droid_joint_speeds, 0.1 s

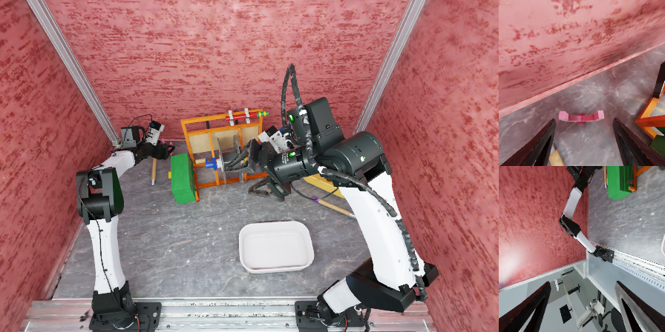R joints 33 86 129 -86 -42 56, 181 -49 456, 9 85 -53, -3 -53 -85, 87. L joints 7 139 108 -7 30 19, 639 299 86, 74 -41 -54, -47 -88 3, 77. Camera -131 -60 883, 63 -1 -77, -1 -100 0

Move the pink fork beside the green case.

[0.00, 0.00, 0.00, 0.00, 0.00, 0.00, 0.05, 0.00, 0.02, 0.02, 0.00, 0.02, 0.01, 0.18]
